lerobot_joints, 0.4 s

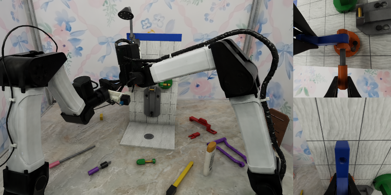R joints 54 114 92 12 63 10, 428 31 294, 98 -17 -10, -17 -99 -1, 14. L joints -16 105 41 77 26 93, 432 105 226, 73 -66 20, 23 -4 -97, 14. Camera -317 18 484, 92 -2 -40, -2 -100 1
{"right_j1.pos": 53.6, "right_j2.pos": 113.6, "right_j3.pos": 91.5, "right_j4.pos": 11.6, "right_j5.pos": 63.1, "right_j6.pos": 9.6, "right_grip.pos": 15, "left_j1.pos": -16.0, "left_j2.pos": 105.2, "left_j3.pos": 40.8, "left_j4.pos": 77.0, "left_j5.pos": 25.8, "left_j6.pos": 92.6, "left_grip.pos": 15}

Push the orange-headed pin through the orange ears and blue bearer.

{"right_j1.pos": 53.4, "right_j2.pos": 113.4, "right_j3.pos": 91.5, "right_j4.pos": 11.5, "right_j5.pos": 62.5, "right_j6.pos": 9.6, "right_grip.pos": 0, "left_j1.pos": -16.7, "left_j2.pos": 105.4, "left_j3.pos": 41.2, "left_j4.pos": 76.8, "left_j5.pos": 25.7, "left_j6.pos": 92.7, "left_grip.pos": 0}
